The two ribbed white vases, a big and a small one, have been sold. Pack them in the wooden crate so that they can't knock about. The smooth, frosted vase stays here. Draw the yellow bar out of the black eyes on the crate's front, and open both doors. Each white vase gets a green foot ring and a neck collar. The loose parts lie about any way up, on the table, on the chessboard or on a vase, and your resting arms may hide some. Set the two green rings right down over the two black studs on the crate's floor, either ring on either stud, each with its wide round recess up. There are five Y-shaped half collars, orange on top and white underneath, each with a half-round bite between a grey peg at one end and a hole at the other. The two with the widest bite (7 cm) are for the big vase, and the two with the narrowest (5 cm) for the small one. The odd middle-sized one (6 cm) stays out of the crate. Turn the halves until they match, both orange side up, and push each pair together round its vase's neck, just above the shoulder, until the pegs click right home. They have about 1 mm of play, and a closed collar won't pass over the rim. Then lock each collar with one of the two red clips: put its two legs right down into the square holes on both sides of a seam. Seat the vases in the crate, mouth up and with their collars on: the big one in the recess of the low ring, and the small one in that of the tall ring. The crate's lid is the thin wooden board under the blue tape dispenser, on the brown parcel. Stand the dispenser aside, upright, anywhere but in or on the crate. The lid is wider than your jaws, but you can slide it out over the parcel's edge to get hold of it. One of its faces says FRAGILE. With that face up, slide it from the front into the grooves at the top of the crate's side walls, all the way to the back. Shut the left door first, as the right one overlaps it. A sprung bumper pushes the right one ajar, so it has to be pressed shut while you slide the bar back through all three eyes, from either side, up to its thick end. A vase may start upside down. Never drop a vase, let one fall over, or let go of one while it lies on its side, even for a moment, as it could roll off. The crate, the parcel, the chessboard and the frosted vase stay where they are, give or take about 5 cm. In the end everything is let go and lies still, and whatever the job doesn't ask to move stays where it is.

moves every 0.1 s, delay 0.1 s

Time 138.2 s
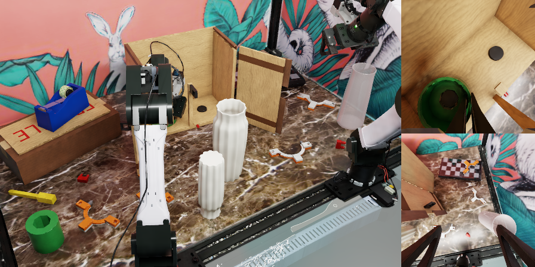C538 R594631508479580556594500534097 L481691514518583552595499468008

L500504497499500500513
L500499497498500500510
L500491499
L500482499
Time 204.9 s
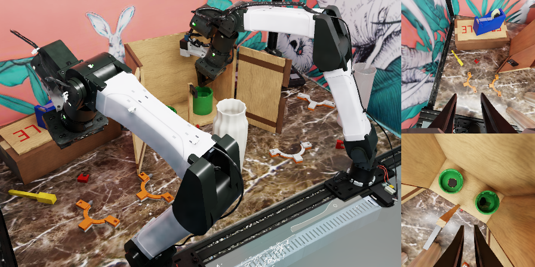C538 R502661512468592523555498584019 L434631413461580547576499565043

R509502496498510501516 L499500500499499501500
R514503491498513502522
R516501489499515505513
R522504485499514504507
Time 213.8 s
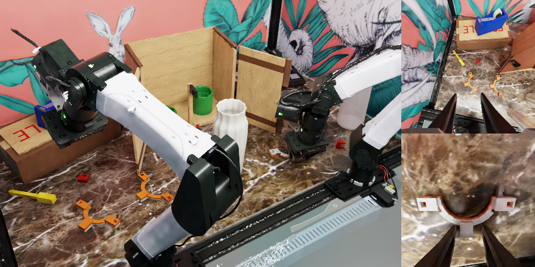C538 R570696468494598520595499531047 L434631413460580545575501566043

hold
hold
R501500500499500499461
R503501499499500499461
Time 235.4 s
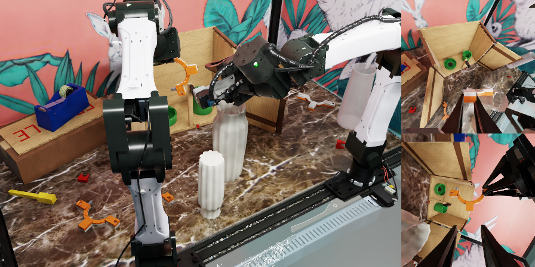C538 R507620456436527572472405511043 L482616469524569569596473493018

R501498501508502499500 L501502498495499499490
R501501500507501498500 L501500501497499499490
R501503499506501498500 L501500500
R501499499505501500500
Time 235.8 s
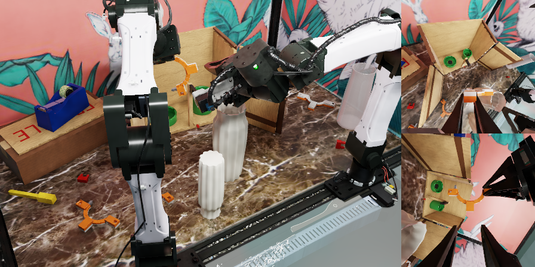C538 R507620457437525573469405505043 L482616469524570568596472495018

R501498499503502501500 L501502498
R502498499503502501500 L501504497497501501490
R502497499502502501500 L501504497497501501490
R502498499 L501504498
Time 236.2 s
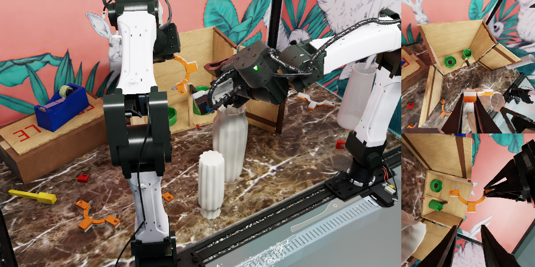C538 R506620457437524574469405504043 L482615469524570567596471495018

R502498499 L501503498
R502498499 L501502498
R502498499 L501502498
R502498499 L501502498
R502498500 L501502498
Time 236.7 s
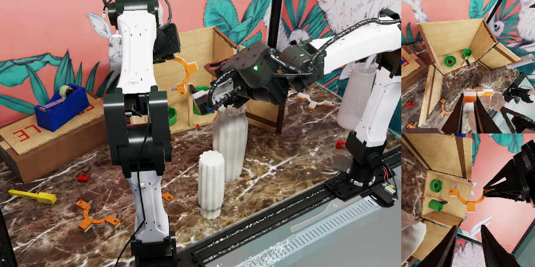C538 R507620457437524574469405504043 L482615469524570567596471495018

R501498500 L501502498
L501502499
L501502498
L500502499
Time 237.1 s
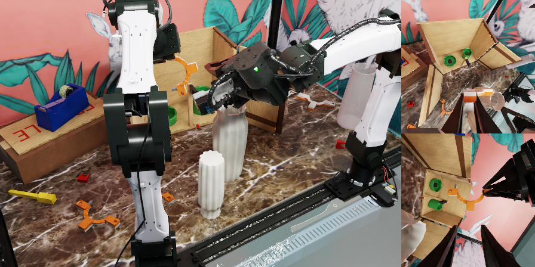C538 R507620456437523575470405503043 L482616469524571566596471495018

hold
hold
hold
hold
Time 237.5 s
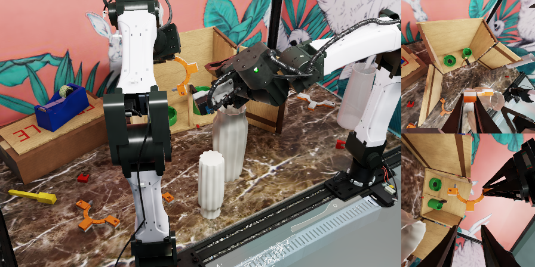C538 R507620457438522575470405503043 L482616469524571566596471495018

hold
hold
hold
hold
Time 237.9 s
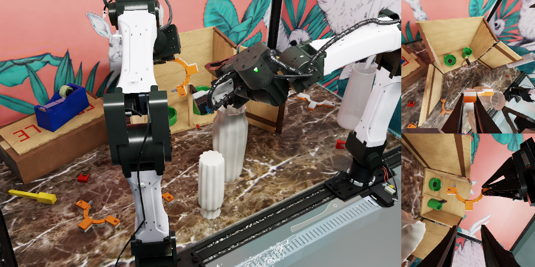C538 R507620457438522575470405503043 L482616469524571566596472495018

hold
R492501504498498501500
R483503509496496502500
R478503514496497502500
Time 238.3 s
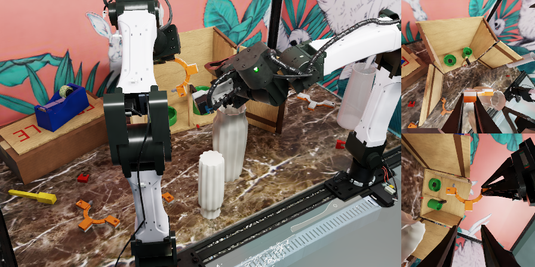C538 R506620456437522575471404504043 L482616469524571566596472495018

R477504518497497501500
R480505515498497500500
R483504512499497500500
R486503511
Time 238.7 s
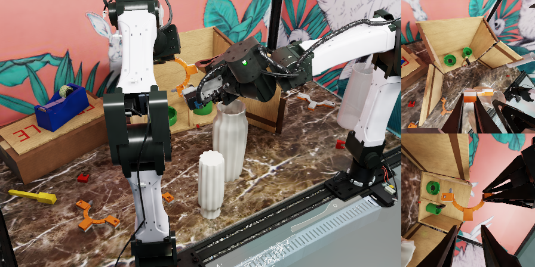C538 R501621462437523574472404506043 L482616469524571566596472495018

R488503512
R491502510
R492502507
R493503505
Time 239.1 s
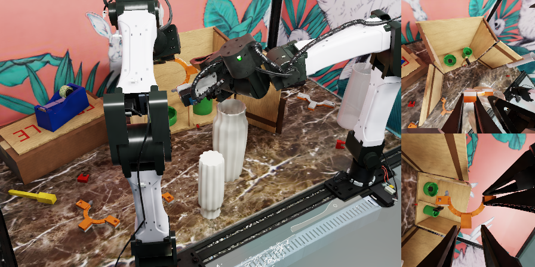C538 R498621465436522574473404506043 L482616469524571566596472495018

R493503505
R493501507
R493501507499499500500
R493500507
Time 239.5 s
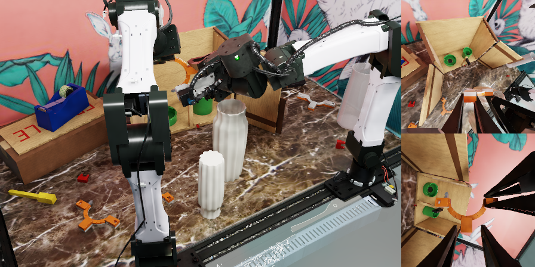C538 R497622466436523574472404505043 L482616469524571566596472495018

R496500504500500501500
R500500502501501500500
hold
R501500502
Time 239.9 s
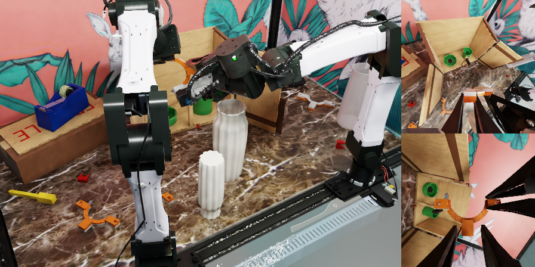C538 R496623467437523574472404505043 L482616469524571566596472495018

R501500503
R500500503
R500501502
R500500502
R500500502
R500500502
R500501502
R500501502
R500500502
R500501502
R500501502
R498501504500499500500
R497501505
R496502506
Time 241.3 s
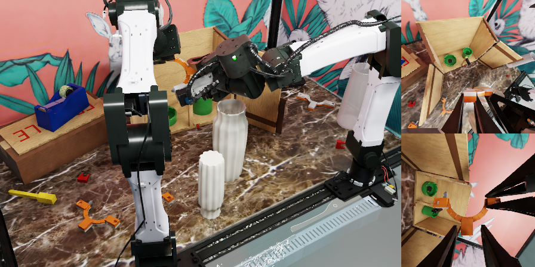C538 R496622467437522575472404505043 L482616469524571566596472495018

R496504506
R498505504
R499505501
R500505499
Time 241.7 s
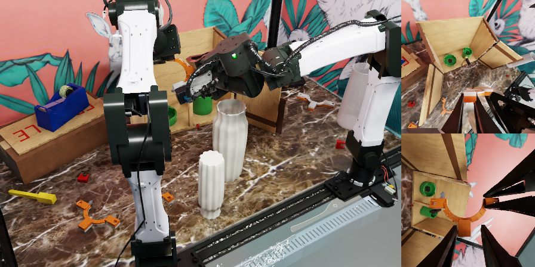C538 R496622468437521575473404505043 L482616469524571566596472495018

R500505499
R500505501
R500505502
R500505501
R500505501
R500505501
R500505502
R500505501
R500505501
R500505500
R500505501
R500505500
R500505500500499498465
R500505500500499498465
R500505500500499498482
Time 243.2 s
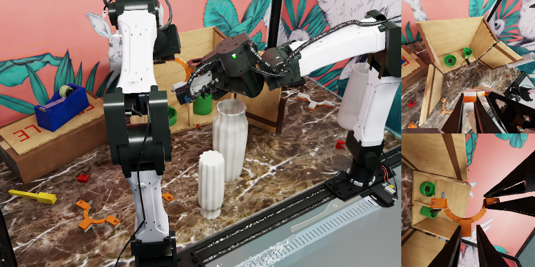C538 R496622468437521575473404505023 L482616469524571566596472495018

R499502501499499500490
R499502501499499500490
R499502500499499500490
R499502499 L501503497498500500514
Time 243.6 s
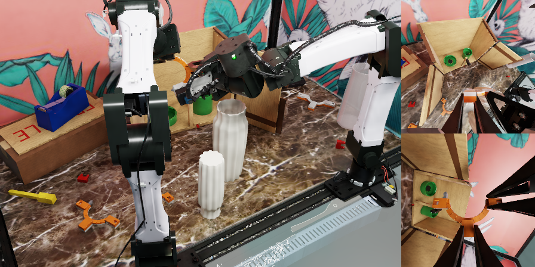C538 R496622468438522575472404505019 L482616469524571566596472495018

R499502499 L502504496497501500513
R499502500 L500499488497502499511
R500502500 L498493481498503499500
R500502500 L497483477500503500500
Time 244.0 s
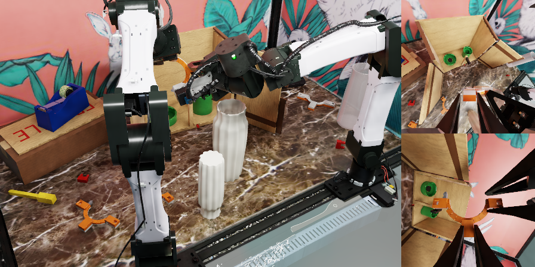C538 R496623468437522575472404505019 L482616468525572565596472495029

L496476475502503500500
L496473475503503500500
L497477477503503500500
L498481480502502500500
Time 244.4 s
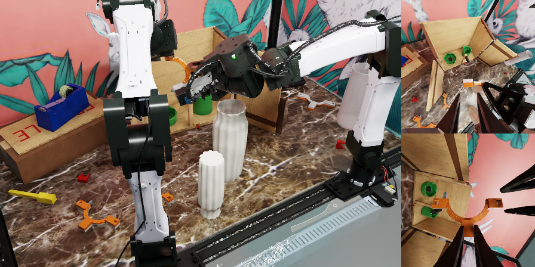C538 R496623468437522574472404505019 L481610463525572565596472493029

L498485484
L497486486502501500500
L497488488
L498492490
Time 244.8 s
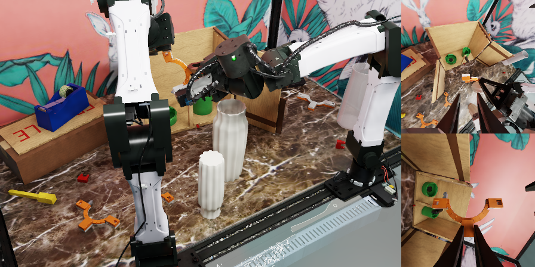C538 R496623467437523574472404505019 L480606460525570566596473493029

L498495493500500499500
L498499497499499499500
L498504499
L498504499
